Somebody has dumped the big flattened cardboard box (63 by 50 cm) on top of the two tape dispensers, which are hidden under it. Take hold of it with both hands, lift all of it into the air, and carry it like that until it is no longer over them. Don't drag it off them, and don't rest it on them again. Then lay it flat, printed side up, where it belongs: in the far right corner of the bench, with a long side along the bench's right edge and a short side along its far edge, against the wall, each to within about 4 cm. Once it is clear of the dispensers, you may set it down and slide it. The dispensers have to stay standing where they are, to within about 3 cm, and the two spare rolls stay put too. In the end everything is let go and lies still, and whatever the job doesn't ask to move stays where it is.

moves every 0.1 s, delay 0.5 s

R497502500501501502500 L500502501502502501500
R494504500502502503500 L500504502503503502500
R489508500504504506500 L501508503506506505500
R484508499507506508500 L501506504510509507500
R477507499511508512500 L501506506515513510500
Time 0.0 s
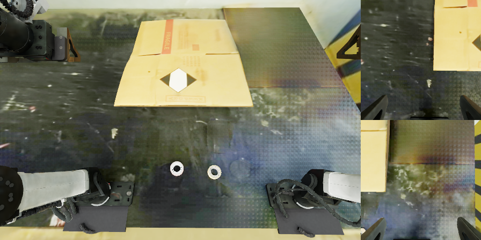C561 R599569327502587550600499497094 L428568333497590544600503502094

R473506500513510514500 L501505510519516512500
R471507503514511516500 L501507514521518513495
R470507506515512517500 L502505517522520514495
R471507507515513518494 L503504520523520513500
R472506508516514518494 L504502521523521513500
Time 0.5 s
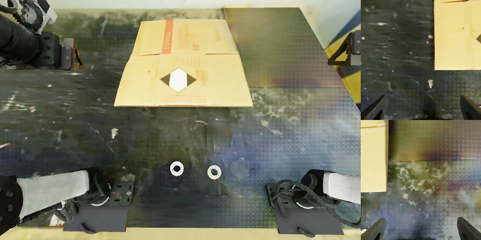C561 R597575326500587549600504494094 L428574332497589545600505498094

R473505508516514519495 L504501520524521513500
R473504508516514519500 L503500520524521513500
R475504509516515518500 L504499519524521513495
R476503510516516518500 L505498519525522513495
R478503510516517518500 L506498519525522514500
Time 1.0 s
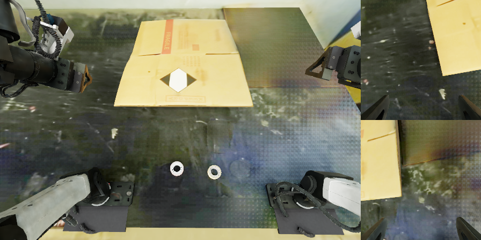C561 R586583325492581558596521483090 L429584332495580560596520480090

R480502510516518518500 L506497518525522514500
R481501511516518518495 L507496518525523514500
R482500511516519518495 L507495518526523514500
R482500511517519519500 L508495517526523514495
R482500511517519519500 L508494516526523515495
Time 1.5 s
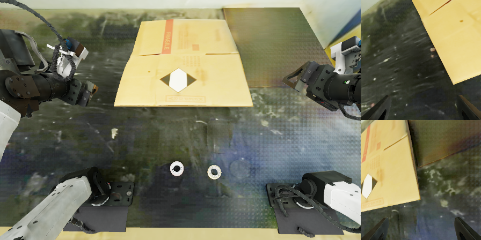C561 R573591325483572568587542476087 L430593335500567574586537466085

R483499511517520520500 L508493515526523515500
R484497511518521521500 L508495515526523515500
R484496511518521521495 L509498514525523515500
R484497511517521522495 L509498513526523515500
R484497511517521522495 L509496512526523516495
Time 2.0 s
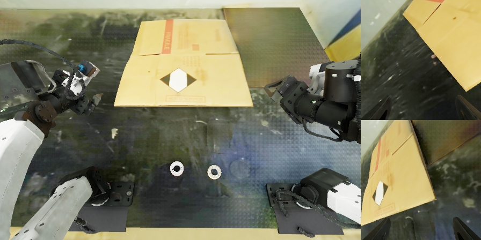C561 R562599325481562576575559471083 L430602338510553584572555458082

R484500510516521522500 L509495511527523516495
R484499509517520523500 L509494510527523517500
R484497508517520524500 L509496508527523517500
R483496508518520525500 L509496507527523517500
R482494507518519526500 L509497506527523517500
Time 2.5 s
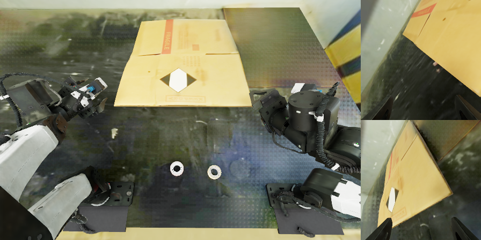C561 R552605325483548586558576470077 L431610341523538590555571456079

R483495505518519527495 L509498505527523517495
R485494504517518526495 L509498504526522516495
R492490503514515523500 L508493503522517513500
R494488503513514521500 L506489504521515513500
R493487503512512519500 L503488504520514512500
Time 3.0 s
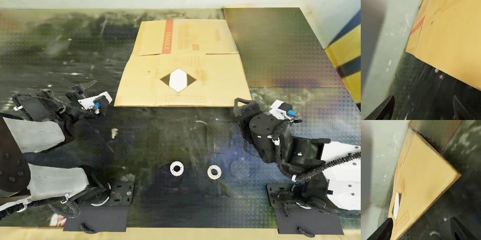C561 R542614327490536593541586471076 L431618344540523589535586462076

R491492502510511516500 L502493504516513510500
R491493502508509514500 L502497503513511508500
R493491502507508513500 L503497501511510507500
R494493501506508511500 L502498501510509506500
R495496500506507509500 L502499501509509505500
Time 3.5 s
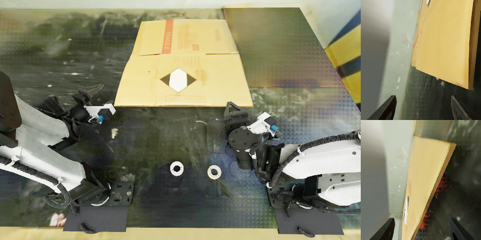C561 R537617328498523597520595478071 L433623345554512584518595475072

R494499500505507508500 L501500501508508504500
R496499500505506507500 L501500501507508504500
R497496500504506506500 L501498500506506503500
R499495500503505505500 L501497500505505502500
R500495500503504503500 L501498499503504501500
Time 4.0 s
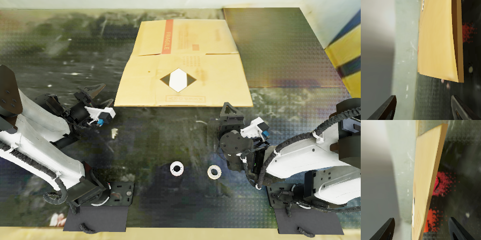C561 R534617328502517599508598483071 L433624347560508579508598484072

R501497499502503502500 L501498499502504500500
R501498499502503501500 L501498499502503500500
R501498499
hold
hold
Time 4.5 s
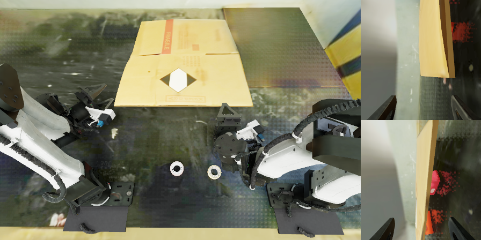C561 R532617328504514599502599486071 L433625347563506577504599489071

hold
hold
hold
hold
R500504514499500500493 L512503499500504499492
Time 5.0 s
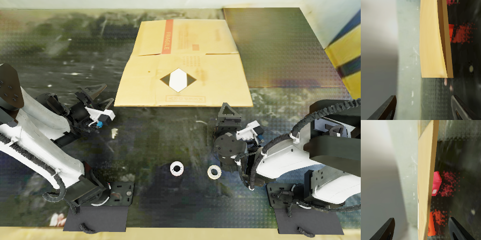C561 R533616328507512599500599488071 L434624347566504575504600491071

R500507527499501499493 L524505499500508499492
R500507527 L524504499499508499500
R499505528500500499500 L527501498499509499500
R496503525 L525500498500508499500
R495503525 L525500498500508499500
R497502523500498500500 L523501498499507498500
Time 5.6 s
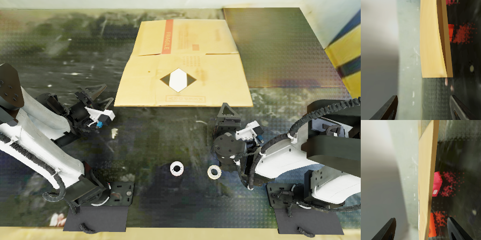C561 R533616329508512599499599488066 L434625347566504575503600492066

R497501517 L517501498499505498500
R496500514499497500500 L514500498499504499500
R497501513499497500500 L513500498499504499500
R498502513499497499500 L513499498499504499500
R498503512499497498500 L513499498499504499500
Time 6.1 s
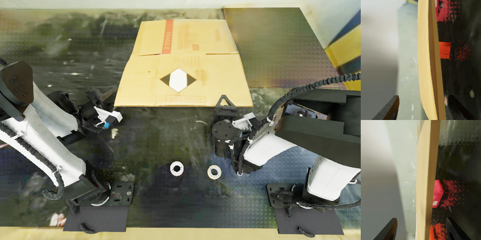C561 R534619340513511598500599488065 L443626347574503567503600492064

R498504512499497498500 L513500498499504499500
R498502510499497499500 L510500498499503499500
R498501509 L509500498498503499500
R498501508 L508500499498502499500
R498501507 L508500499498502499500
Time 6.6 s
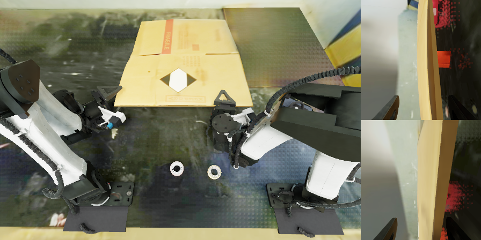C561 R534619344513511598498599489065 L447626346577503564503600492064

R498502505 L507500499
R498502504499498499490 L505500499498501499491
R498502504499498499490 L504500499498501499491
R499502504499498499495 L504500499498501499495
R500502503 L504500499
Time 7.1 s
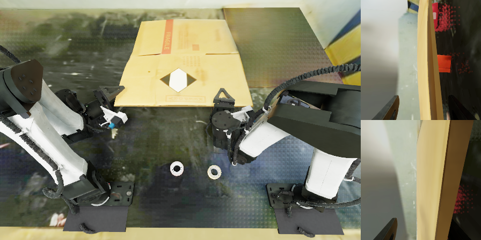C561 R533619347513511598499599489065 L449626346579503562503600492064

R500502502 L504500499
L503500499
R500501500499499499460 L501500500499500499460
R500501499499500499460 L500500500499500499460
R501501499500500499464 L500500500499500499464
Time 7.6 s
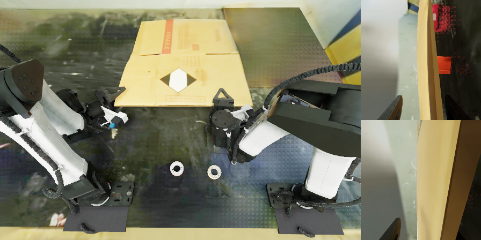C561 R533619348513511599499599489055 L450626346579503561503600492055

R501501499500500499482 L500500500500500500482
R501501499500500500489 L500500500500500500489
R501501499500500499491 L500500500500500500491
R501500499500500499491 L500500500500499500491
R501501499500500499491 L500500500500500500491
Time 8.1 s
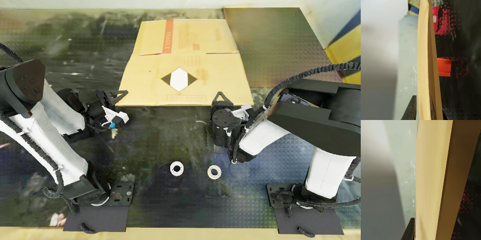C561 R533620348511512599499599488015 L451626346580503560504599491015

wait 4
R501496499 L500496500
R501491499501500499491 L500492500501499500491
R501483499502500499491 L500483500502500500491
R501475500504500499491 L500475500504500500491
R501463500505501499491 L499463500505499499491
R501455500506501499491 L499456500507500499491
R502448500507501499491 L499449501507500499491
R502446501508501499491 L500447501508500499491
R502450501507501499491 L500450502507500499491
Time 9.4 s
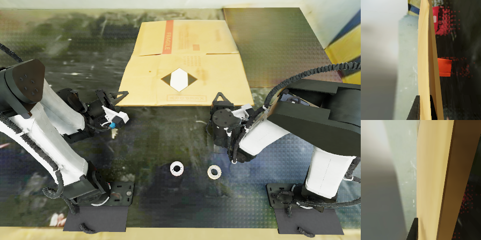C561 R533619348511511599499599489010 L451625346580503560503600491010

R501454501506501499491 L499455503506500499491
R500467501504501499491 L499468503504500499491
R499477502503501499491 L498478504
R499485502 L498485504
R499487502 L498487504
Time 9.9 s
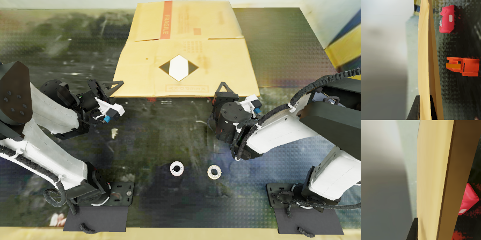C561 R533604348511503599499600497010 L451610346580497560504600499010

R499487501 L498487504
R499487501 L498487504
R499488501 L499488503
R500492501 L499491502
R500496500 L499495501
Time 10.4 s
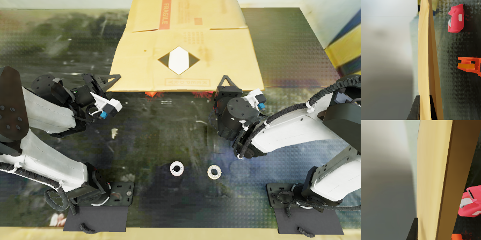C561 R533597348511500599500600500010 L451604346580495560504600503010

hold
hold
hold
hold
hold
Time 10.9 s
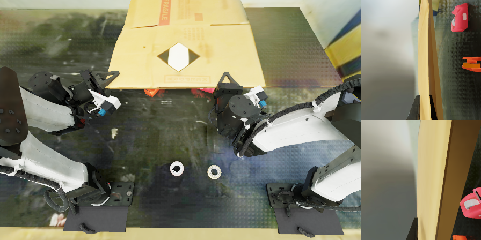C561 R533594348511498599500600502010 L451601347580494560505600504010

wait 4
R507501502 L507499502
R514501504 L514499504
R528501507 L527498507
R538502509 L538499509
R544503510 L543500511
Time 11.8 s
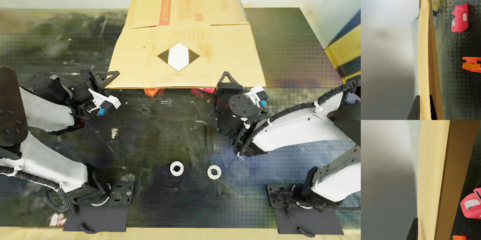C561 R533593348512498599500600502010 L451601347580494560505600503010

R544504511 L544500512
R543503511 L542500511
R542501511 L542498511502499502491
R542500510 L542497512504499502491
R542499509 L542496512505500502491
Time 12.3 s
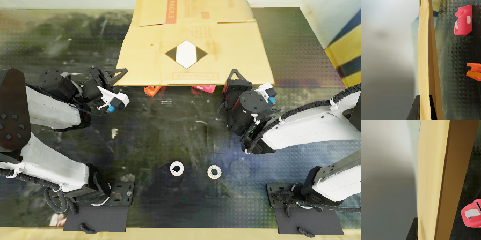C561 R541593351512498599501600502010 L459600349580494560505600503010

R543497509 L542496512505500501491
R543497509 L543496513506500501491
R542495509 L542495513506500501491
R542492508503499500490 L543493513508500501491
R543489508505499500490 L543491513509501500491
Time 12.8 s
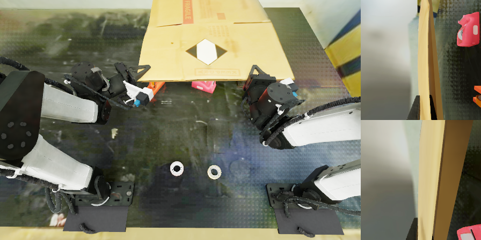C561 R559594356512500599500600500011 L477601354579497561504600499010

R543487508506499500490 L543489513510501500491
R542485508507499500490 L543487513511501500491
R542482509508499500490 L542485513512500500491
R541480510509499499490 L541483514513500500491
R541477513510498499490 L541482515514500499491
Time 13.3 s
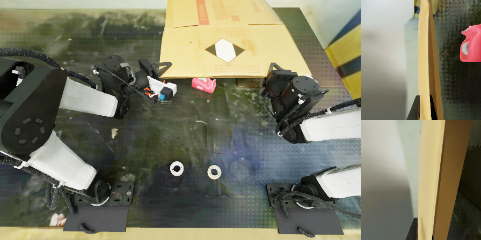C561 R576597361512505599499600495011 L495602358579501561503600494010

R541475516511498499490 L541481516515499499491
R540473517511497498490 L540481517515499499491
R540473517511498498490 L540481517515499499491
R541473517511498498490 L541481517515499498491
R540474517511498498490 L540483517515499498491
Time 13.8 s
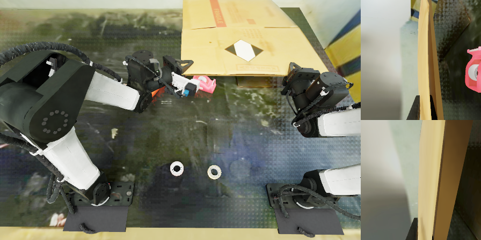C561 R595599364513509599498600491011 L513604361580505560501600490010

R541476517511498498490 L541484517514499498491
R541477518510498498490 L542486517514499498491
R541477518509498498490 L542487518513499498491
R541479518508498498490 L542490518512499498491
R541482519507498498490 L541492519510499498491
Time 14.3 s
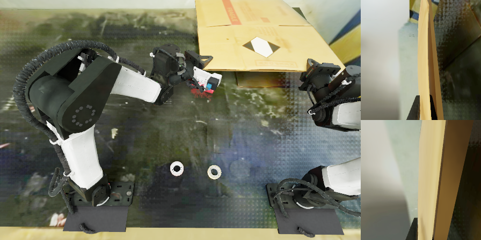C561 R612600369513511599497599490011 L530604366580506560501599489010

R538486519506498498490 L538495518509499499491
R534491518504498498490 L535500518507499499491
R529492517503498498490 L530503516506499499491
R523491514503498498490 L523502514506499498491
R518492513503498498491 L518503512506499498491
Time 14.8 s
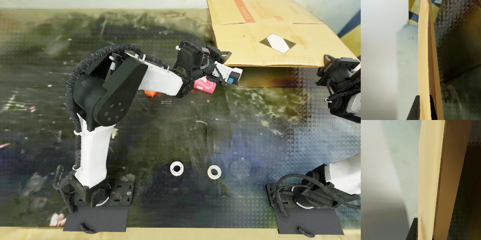C561 R629600374513513598496599488010 L547604372580507560501599488010

R515491513503498498491 L515503511506499498491
R513492512504498498491 L513503511506500498491
R510494510504498498491 L510504509506500499491
R508498508503498499491 L508507508505500499491
R507500507502498499491 L507510507504500499490
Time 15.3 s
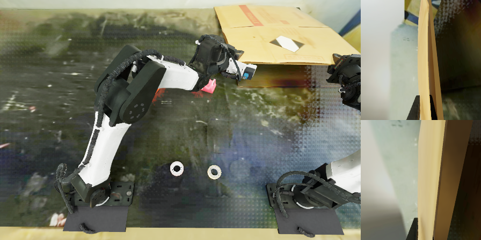C561 R641604380513520597496598481010 L559607377580511559500598481010

R506503507501499499491 L507513507503500499490
R506505507 L506514507502500499490
R505507506500499499491 L505516507501500499490
R504509506499499499491 L504517507500499500490
R503509505 L503517506
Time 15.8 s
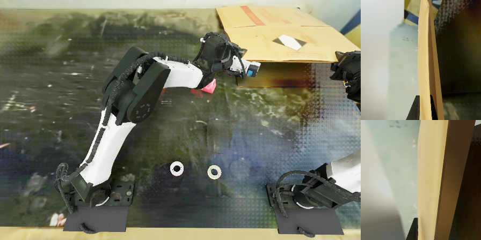C561 R644604382512522597497598478010 L562607379580512559501598480010

R502509504 L503517505
R502509504 L502517504
R502509504 L502517504
R502509504 L502517504
R501509504 L502517504
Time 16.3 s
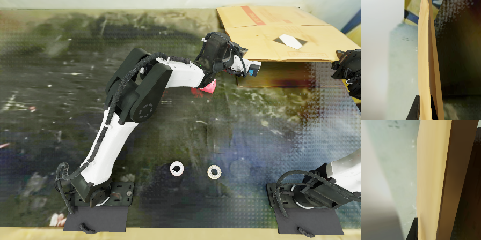C561 R645604384512524596497597477010 L563608380580511559501598480011

R501509502 L501515503
R500508501 L501513501
R500505500 L500509501
R499504499 L499506500
R499502499 L499505500
R499502499 L499504500
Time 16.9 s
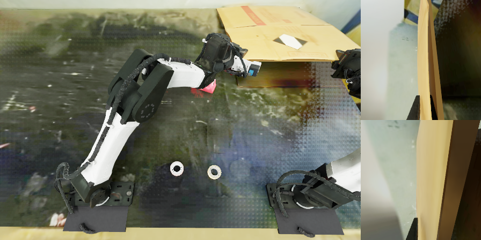C561 R646605385512523596498597477010 L564609381580511560502598480010

R499502499 L499504500
R499502499 L500504500
R499502499 L500504500
R499502499 L500504500
R499502499 L499504500
R499502499 L499504500
R499502499 L500504500
L500504500
L500504500
L499503500
L499503500
L500503500
L500503499
L499503500499500500531
L499502500499500500531
L500502500500500501522
R500497501
R500497501
R500497501
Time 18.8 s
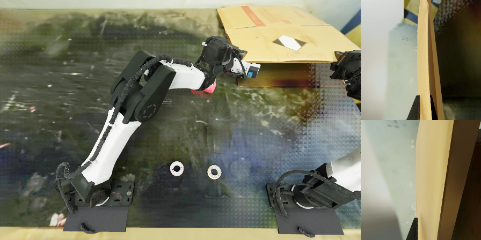C561 R646606385512523597499597477010 L564611381579510560502598480013

R500497501 L492498494
R500497501 L484496488
R500497501 L473494479
R500496501 L467478473503501498500
R502494501 L470475477503501498500
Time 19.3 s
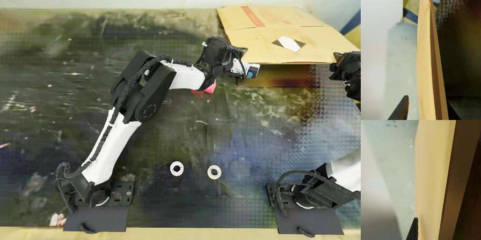C561 R646607384512524596498597476010 L564612381579511560502598479039

R502495501 L469475478503502498500
R502497501503501500490 L467473477504502498500
R502498501504501500490 L470473477504502498500
R502508499506501500490 L473464478504503497500
R502517497507501500490 L476450479506503495500
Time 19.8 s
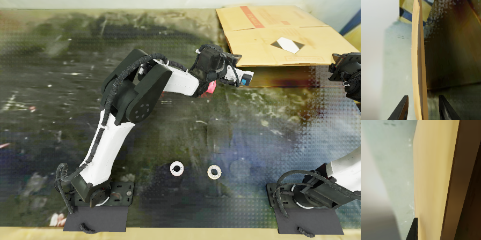C561 R645608384511525596499597475010 L557615375578514560500597477039

R502525495509501500490 L480438481507504494500
R501529494510501500490 L484433485508504494500
R501524495504501500518 L490444489506504495500
R501517496498501500518 L492462489503504498500
R501509500489501499532 L494480490501503500500
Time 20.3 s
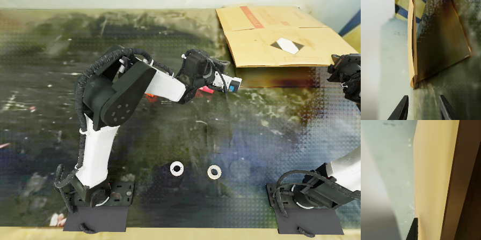C561 R645610384511524596498597476010 L545616368577519561497596473039

R503500503485501497519 L495486491501503500500
R504496507481500495526 L496484492502503499500
R508484511481500492517 L496482492503503499500
R507483508480500491522 L496482492503503499500
R503490502478500492513 L496481492503503498500
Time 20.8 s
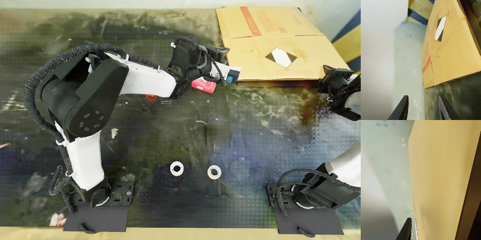C561 R645624382510525596494597476032 L541600365578512561502598479039

R501491492480500493507 L497482494503503498500
R501494482481500494500 L498487496503502499500
R501493474487500494500 L499495498
R502492470491500494500
R501492466496500494500 L500503500
